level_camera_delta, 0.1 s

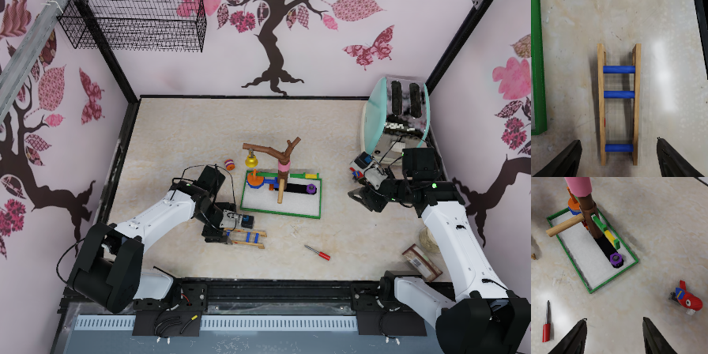R 255 738 378, -51 74 43, 65 1 76, 51. L -98 864 299, 42 90 -8, -18 0 -98, 69. Camera 918, 0 87 49, 100 0 0

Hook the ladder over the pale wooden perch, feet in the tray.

R500500500500500500501 L501505500500500500501
